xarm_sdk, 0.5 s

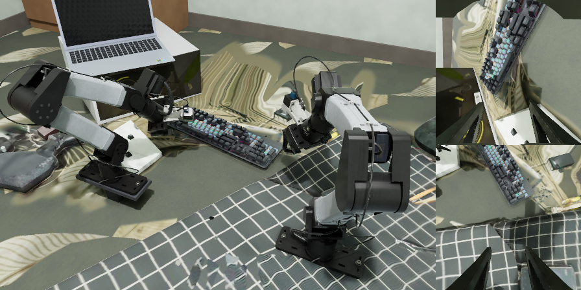R 203 -166 207, 33 42 -84, 79 -62 0, 55. L 251 247 127, 67 -11 -73, -73 -31 -62, 75. Camera -584 -310 822, 71 33 -62, 42 -91 0
right.set_servo_cartesian([203.5, -165.6, 206.7, -179.7, -32.4, 51.6])
right.set_gripper_position(511)
left.set_servo_cartesian([251.1, 246.6, 127.2, -140.0, -16.7, -80.5])
left.set_gripper_position(692)

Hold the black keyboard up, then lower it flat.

right.set_servo_cartesian([203.5, -165.5, 206.6, -179.6, -32.4, 51.6])
right.set_gripper_position(516)
left.set_servo_cartesian([275.8, 190.0, 131.9, -127.3, -2.4, -97.0])
left.set_gripper_position(848)
